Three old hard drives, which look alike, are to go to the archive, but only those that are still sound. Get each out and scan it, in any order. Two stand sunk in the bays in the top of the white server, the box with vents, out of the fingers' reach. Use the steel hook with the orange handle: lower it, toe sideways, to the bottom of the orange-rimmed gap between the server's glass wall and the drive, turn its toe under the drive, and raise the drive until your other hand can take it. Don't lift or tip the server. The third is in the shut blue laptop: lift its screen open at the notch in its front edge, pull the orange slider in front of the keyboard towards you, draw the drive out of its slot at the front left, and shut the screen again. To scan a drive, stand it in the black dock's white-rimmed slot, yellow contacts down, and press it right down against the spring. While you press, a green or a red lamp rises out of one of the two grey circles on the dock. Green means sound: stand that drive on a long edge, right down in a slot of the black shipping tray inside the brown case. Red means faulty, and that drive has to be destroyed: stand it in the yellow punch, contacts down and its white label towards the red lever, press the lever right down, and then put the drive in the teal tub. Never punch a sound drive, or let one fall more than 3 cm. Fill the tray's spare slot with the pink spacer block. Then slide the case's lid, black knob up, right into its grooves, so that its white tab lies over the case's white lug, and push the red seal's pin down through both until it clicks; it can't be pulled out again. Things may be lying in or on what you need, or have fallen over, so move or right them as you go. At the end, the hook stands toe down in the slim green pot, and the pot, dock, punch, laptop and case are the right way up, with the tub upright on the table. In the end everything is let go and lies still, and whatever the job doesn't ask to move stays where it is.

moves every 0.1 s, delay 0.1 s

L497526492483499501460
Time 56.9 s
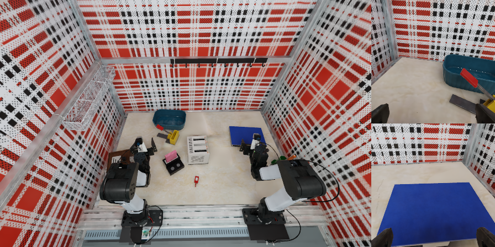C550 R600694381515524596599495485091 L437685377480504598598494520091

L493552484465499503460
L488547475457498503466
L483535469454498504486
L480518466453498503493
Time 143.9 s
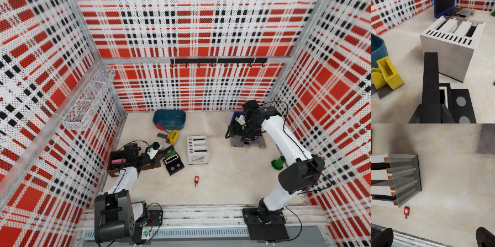C550 R563667365466593517594534501090 L471686355575535556557508418015

L506504489496504496490
L505503491496504496490
L504503492496503497490
L502503494497502498490
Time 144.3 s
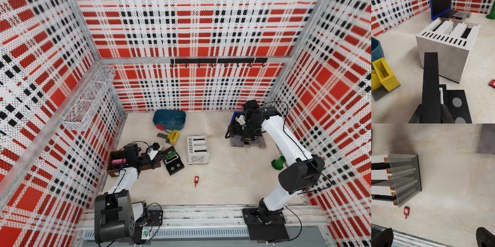C550 R563667365466593517594534501090 L472686353577534553555505417015

L501502496
L500502498
hold
hold
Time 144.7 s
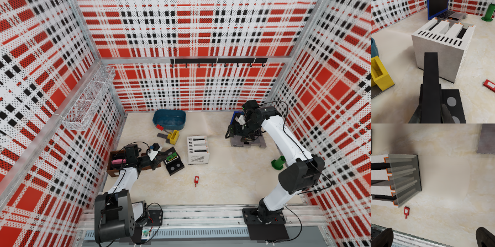C550 R563667365466593517594534501090 L472687352579534552554502416015

hold
hold
L499501501
L499501502
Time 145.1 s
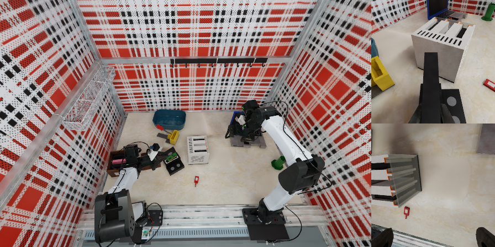C550 R563667365466593517594534501090 L472687352579534551554502416015

L499501501
hold
hold
hold
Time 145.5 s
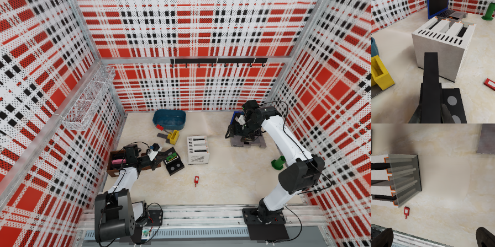C550 R563667365466593517594534501090 L472687352579534552554502416015

hold
L500502501
L500503502
L501505502499500501490
L501504502
L501505502499501501490
L502506502
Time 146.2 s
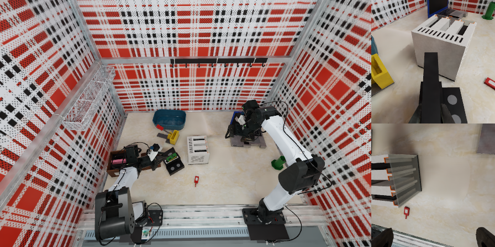C550 R563667365466593517594534501090 L472688352579534551554501416015

L502505501
L502501501
hold
hold
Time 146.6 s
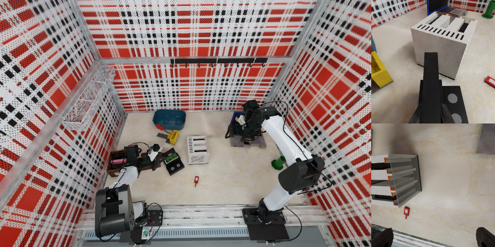C550 R563667365466593517594534501090 L472690352579535551554501416015

L499501499
L497501498
L495501497
L494501497
L495500498
L498499499
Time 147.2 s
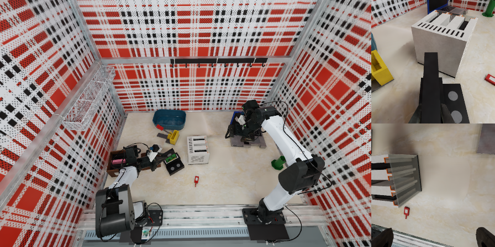C550 R563667365466593517594534501090 L471690352579535551554501416015

hold
hold
hold
hold
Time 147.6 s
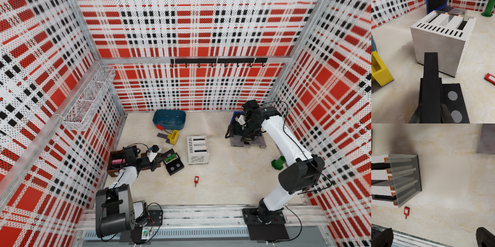C550 R563667365466593517594534501090 L471690352579535550553502415015

hold
hold
hold
hold
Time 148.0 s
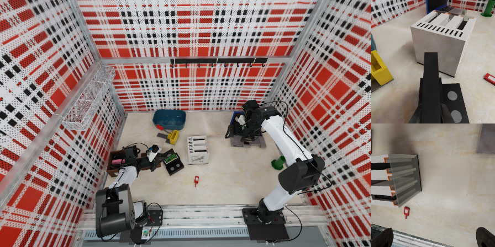C550 R563667365466593517594534501090 L470690352579535550553501415015

hold
hold
L500504501499498501490
L500509501497497503490
L501511502496497505490
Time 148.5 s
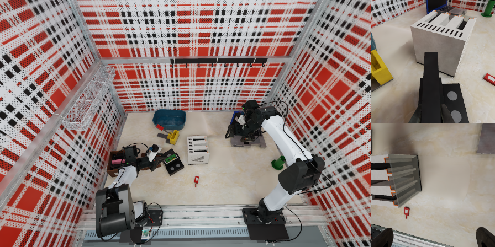C550 R563667365466593517594534501090 L470690352579535550553501415015

L502514502495497506490
L502514503495498508490
L502513503495498508490
L503512504495498508490
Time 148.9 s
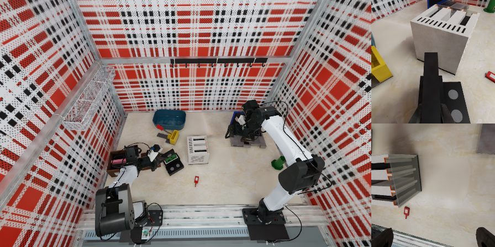C550 R563667365466593517594534501090 L471692352577540550554500416015

L504512504495498508490
L504511504497499507490
L503510505498499507490
L502508504499499505490
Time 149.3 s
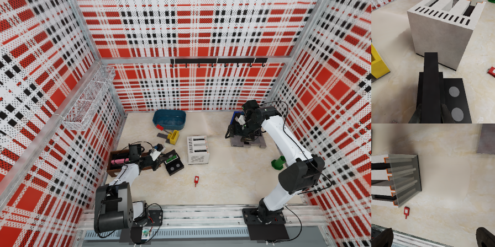C550 R563667365466593517594534501090 L472695353575547548554500416015

L501508504500499503490
L501506503
L501507502
L501509501501499501490
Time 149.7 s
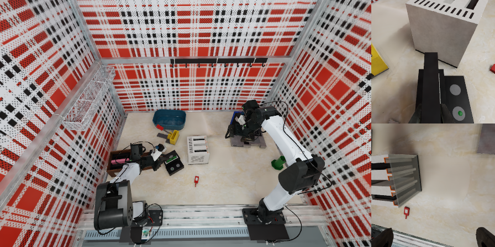C550 R563667365466593517594534501090 L473697353573549547554500416015

L501510500
L501510500
L500509500
L500508500
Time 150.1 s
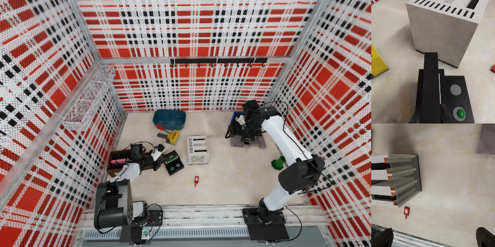C550 R563667365466593517594534501090 L473697353574548547554500416015

L500508500
L500508500
L500507500
L500505500
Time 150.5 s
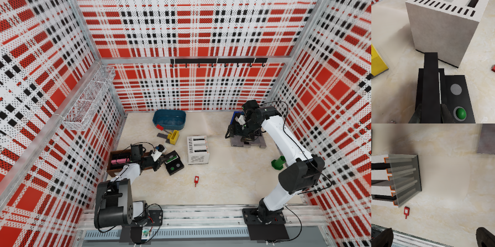C550 R563667365466593517594534501090 L473698353574548548554501416015

L500504500
L500503500
L499503499
L499503499
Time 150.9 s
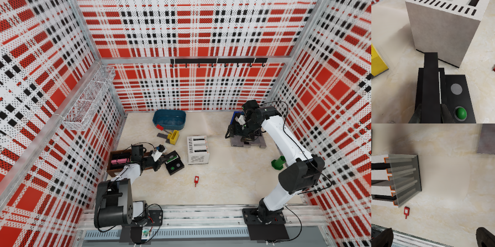C550 R563667365466593517594534501090 L473698354573548548554501416015

L499503499
L499503499
L499503499
L499502498
L499503498
L499503498
L500500498
L500498498
L500496498
L500494498499501500490
L500492499
L500490499500501500490
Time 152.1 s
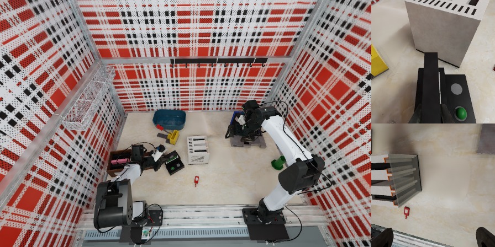C550 R563667365466593517594534501090 L473698354573549548554502416015

L500490500
L500490500
L500490500
L500490500
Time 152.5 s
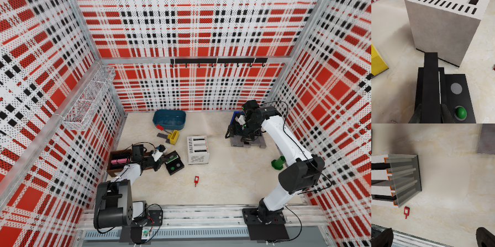C550 R563667365466593517594534501090 L473698354572549548554502416015

L500490500
L500491500
L501494500
L501496500
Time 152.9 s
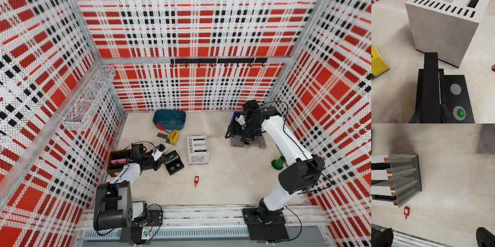C550 R563667365466593517594534501090 L473697354572550548554502416015

L501497500
L501497500
L501497500
L501497500
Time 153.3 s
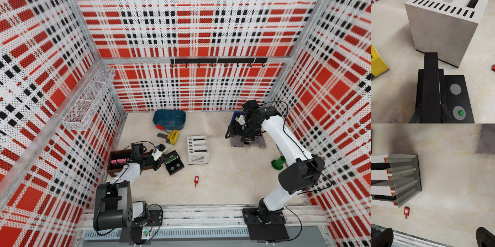C550 R563667365466593517594534501090 L473696353573550547554502416015

L501497500
L501497500
L501498500
L501498500
L501498500
L501498500
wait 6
L500497500500500499490
L498496499499499499490
L498493499
L498491499
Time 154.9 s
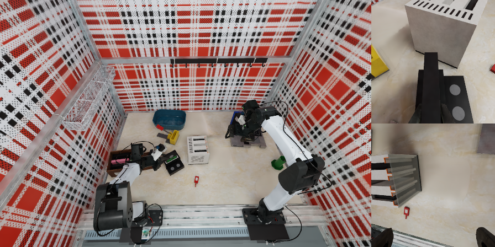C550 R563667365466593517594534501090 L473696353573549547554501416015

L499489501
L499488501
L499488501
L499489501499499500490
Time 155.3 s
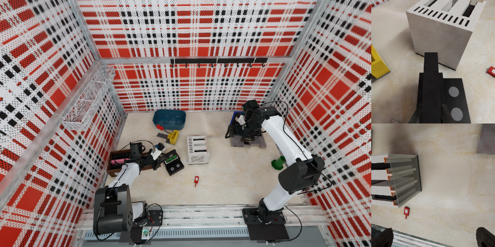C550 R563667365466593517594534501090 L473693353573549547554501416015

L499487501
L499486501
L499482502
L499480504501499501490
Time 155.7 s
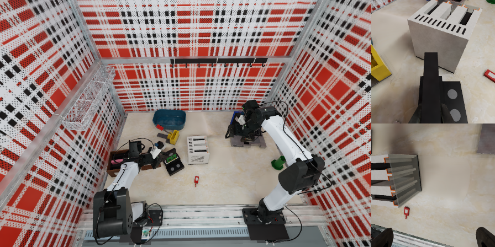C550 R563667365466593517594534501090 L473689353574548547553500416015

L498486504
L498493503
L498499502
L498499503
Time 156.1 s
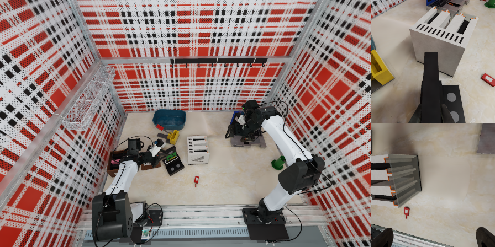C550 R563667365466593517594534501090 L473685353574548547553500415015

L498499504
L498498504
L498498504
L498498504
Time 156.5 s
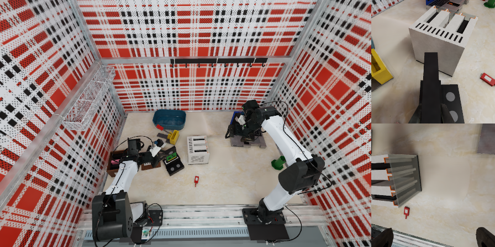C550 R563667365466593517594534501090 L473685353574548547553500415015

L498499504
L498500503
L498501502
L499501502
